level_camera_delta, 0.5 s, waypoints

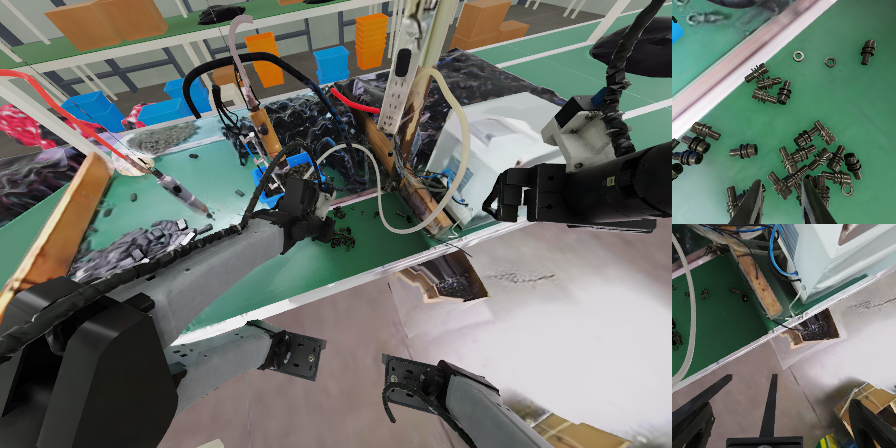R 261 248 167, 10 89 45, 98 -2 -18, 93. L -67 479 293, 29 82 49, 89 -4 -45, 28. Camera 550, -7 85 53, 100 8 0

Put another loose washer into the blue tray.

R500500500 L613528578497492506501
